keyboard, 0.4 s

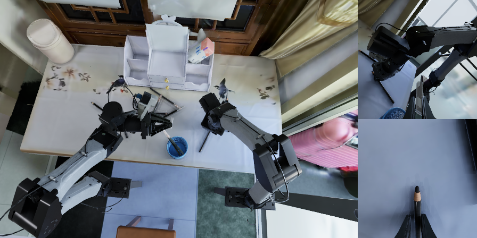R 155 871 232, 3 100 7, 88 1 -48, 15. L -34 643 185, 100 7 1, 5 -68 -74, 10. Camera 885, 0 95 30, 100 0 0

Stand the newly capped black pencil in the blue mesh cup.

R> d1 w1 x15 L> x5
